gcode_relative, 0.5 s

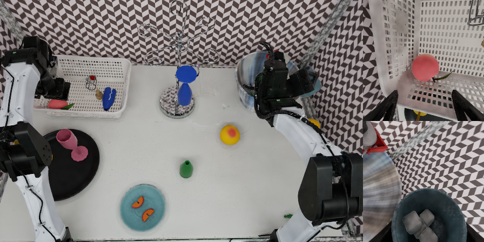R 478 -409 239, 52 -82 -23, -28 -42 87, 77. L 494 423 122, 19 20 -96, 4 -98 -20, 83. Camera -12 4 851, 49 -4 -87, -2 -100 3

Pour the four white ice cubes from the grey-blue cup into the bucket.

T1 G91 G1 X8.5 Y3.6 Z-3.5 A-10.0 B18.0 C3.0 S36.7
T2 G91 G1 X0.0 Y0.0 Z0.0 A0.0 B0.0 C0.0 S83.7
